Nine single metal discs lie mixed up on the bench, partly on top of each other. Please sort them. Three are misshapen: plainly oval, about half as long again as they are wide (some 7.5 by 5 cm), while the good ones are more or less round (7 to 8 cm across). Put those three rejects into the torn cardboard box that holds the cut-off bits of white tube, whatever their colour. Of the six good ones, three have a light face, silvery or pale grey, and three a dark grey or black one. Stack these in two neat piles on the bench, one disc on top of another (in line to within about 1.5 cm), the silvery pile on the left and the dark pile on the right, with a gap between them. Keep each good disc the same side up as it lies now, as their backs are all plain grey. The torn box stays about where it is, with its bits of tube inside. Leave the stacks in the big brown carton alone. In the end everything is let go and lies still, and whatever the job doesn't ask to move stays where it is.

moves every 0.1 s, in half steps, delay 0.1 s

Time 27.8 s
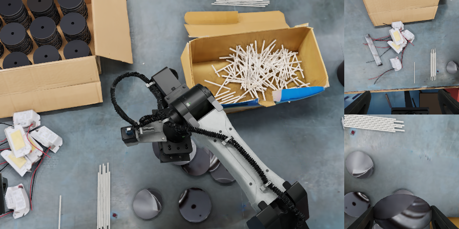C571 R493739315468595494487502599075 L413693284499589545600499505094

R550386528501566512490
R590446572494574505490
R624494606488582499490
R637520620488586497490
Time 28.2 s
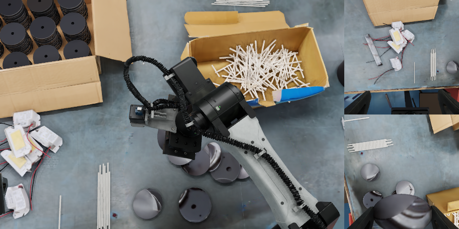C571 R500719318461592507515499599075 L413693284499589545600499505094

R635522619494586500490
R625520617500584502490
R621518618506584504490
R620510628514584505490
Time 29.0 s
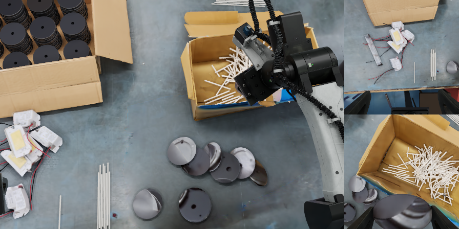C571 R545717349476590535583501555075 L413693284499589545600499505094

R614590648520568502490
R582640627506558498490
R554676605496550498490
R526670580496536498490
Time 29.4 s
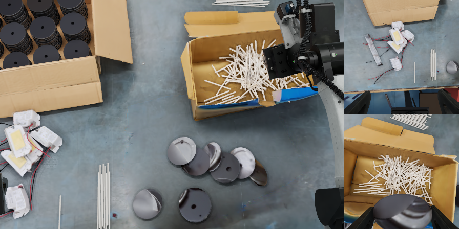C571 R562724364488588547596499527075 L413693284499589545600499505094

R513654563502524498490
R506634553506516497490
R502622550508510497490
R500596550512508497490
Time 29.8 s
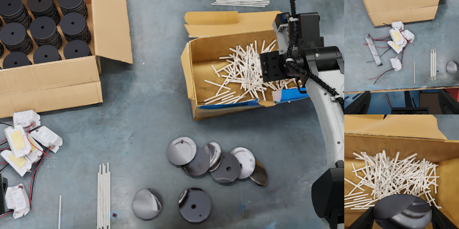C571 R564742368493590543598499518075 L413693284499589545600499505094

R500582548512508499490
R501576538508508499490
R501568532504508498490
R502566528502506498490
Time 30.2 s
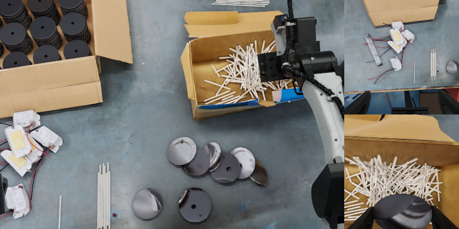C571 R564746371493588547598499517075 L413693284499589545600499505094

R502566524502506496490
R500566524502506496490
R500566524500506496490
R503562518500506498490
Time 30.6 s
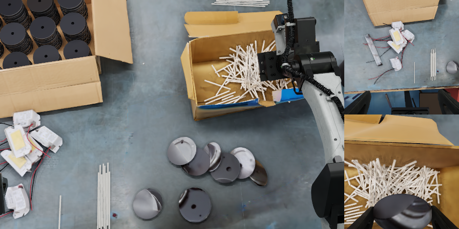C571 R565747372494588548599498516075 L413693284499589545600499505094

R503546514
R501518510
R499494512
R499488508
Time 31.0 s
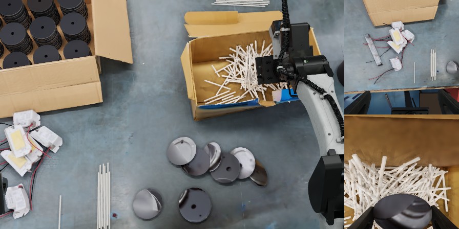C571 R565755373496588547599497514075 L413693284499589545600499505094

R500494502
R500494498
R498496498
R498496498
R498496498
R498496498
R500496498
R500496498
R498496498
R500496498
R498496498
R500496498498498500518
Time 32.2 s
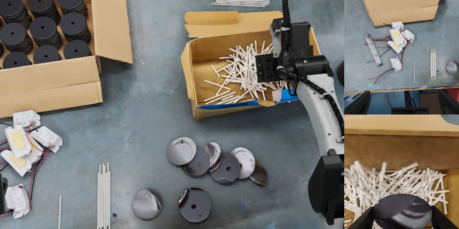C571 R565754374496587548599497514075 L413693284499589545600499505094

R500496498498498500518
R498496498498500500516
hold
hold
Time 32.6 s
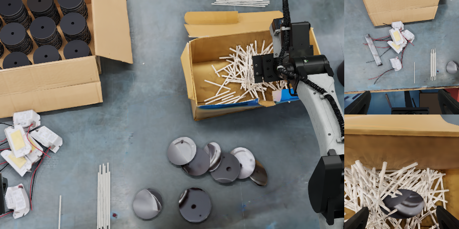C571 R565754374496588548599497514092 L413693284499589545600499505094

hold
R500476498
R500450500
R500432500
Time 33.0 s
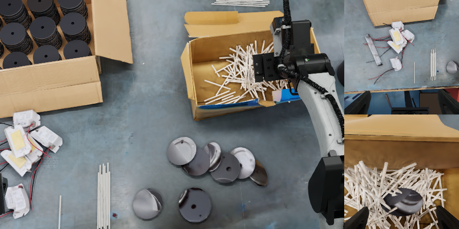C571 R565751374496588548599497514092 L413693284499589545600499505094

R500438496498500500500
R501452468492500499500
R500460446486500499500
R475454414482496499500
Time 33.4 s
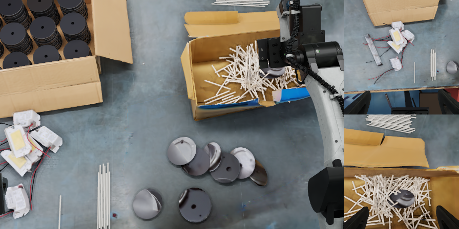C571 R565736376495585552599497514092 L413693284499589545600499505094

R449420393488492497500
R409410380492484497500
R385414382498478498500
R377448388494472498500
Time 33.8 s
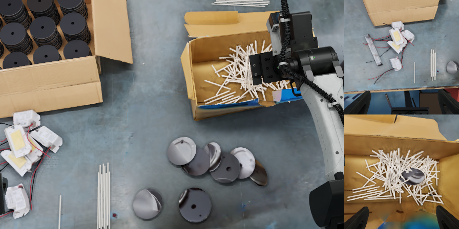C571 R556730361493590544598497520092 L413693284499589545600499505094

R383480390488472495500
R390498393485470491500
R393498389483468489500
R393488387485464487500
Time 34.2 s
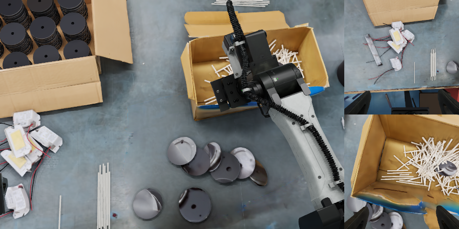C571 R533727345487592537592497539092 L413693284499589545600499505094

R393480385485462487500
R395476389487460487500
R394478393489460485500
R408528404488460481500
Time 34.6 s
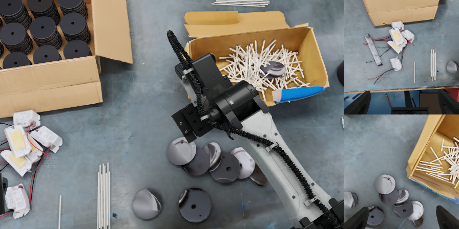C571 R512724328484595528582497558092 L413693284499589545600499505094

R421584413482462476500
R470638451480464474500
R511668487482468474500
R529662516490472481500
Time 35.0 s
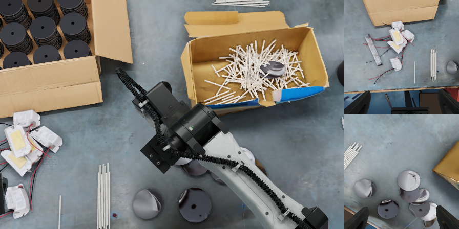C571 R499732314487597519567495574092 L413693284499589545600499505094

R527642536497476490500
R515612537502480496500
R508596531502484500500
R500576520502488500500
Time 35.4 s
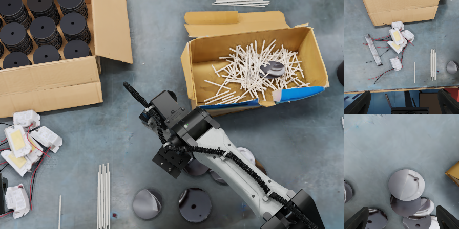C571 R504752316493599513559494580092 L413693284499589545600499505094

R501564512502492500500
R505550508
R508538505
R508530505
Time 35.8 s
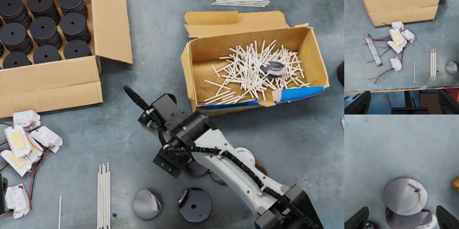C571 R503757318492599515557493582092 L413693284499589545600499505094

R510530501
R510530499
R512530499
R512526499
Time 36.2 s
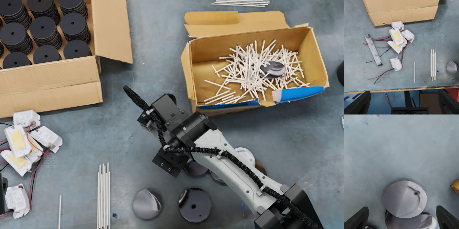C571 R503758318491598515556492582092 L413693284499589545600499505094

R508518501
R504510500
hold
hold
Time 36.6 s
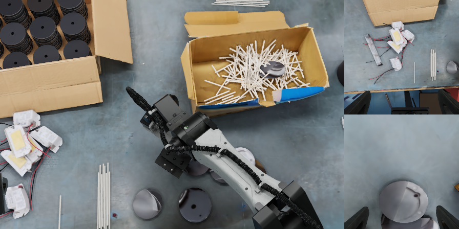C571 R504761318492599514556493583092 L413693284499589545600499505094

hold
hold
R502508500502500502500
R506516504504500504500
R506518504
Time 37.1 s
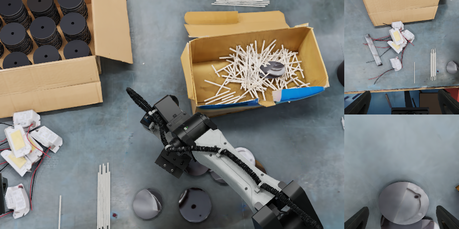C571 R505763318493599514556493583092 L413693284499589545600499505094

R499506510506500504500
R493494513507500507500
R493490511505500506500
R496490506
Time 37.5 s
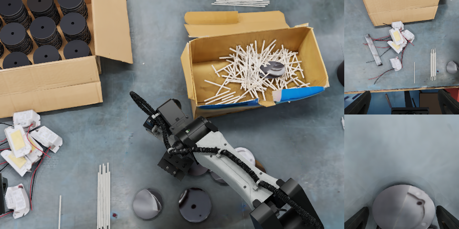C571 R506767318492599514556493583092 L413693284499589545600499505094

R496490506
R496490506
R496490506
R496490506
R498490506
R496490506
R496490506
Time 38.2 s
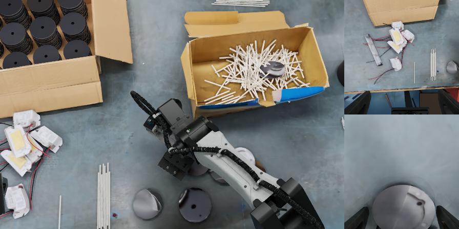C571 R506767318492599513556494583092 L413693284499589545600499505094

R496490506
R498490504
R500492500
R500492500
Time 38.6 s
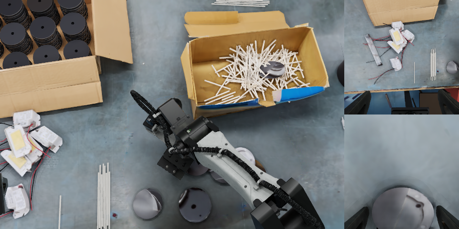C571 R505767319490598515556493583092 L413693284499589545600499505094

R500492498
R500492498
R500492498
R500492498
R500492498
R502492498
R500492498
R502494498
R502496498
hold
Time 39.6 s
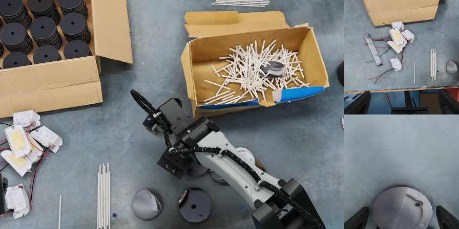C571 R505766319490598515556493583092 L413693284499589545600499505094

hold
hold
hold
R502502498500500498460
R500502500500500498460
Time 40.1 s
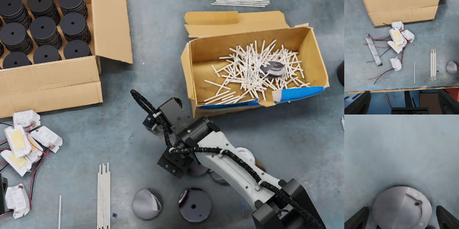C571 R505766319490598515556493583084 L413693284499589545600499505094

R500500500500500500460
R500500500500500500460
R500500500500500500460
R500480500
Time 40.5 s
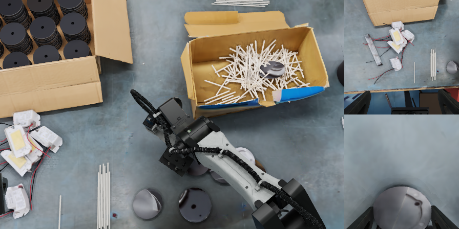C571 R505766319490598515556493583076 L413693284499589545600499505094

R500458500
R500442500
R496428506
R477428482503500506490
R464436455503500508490
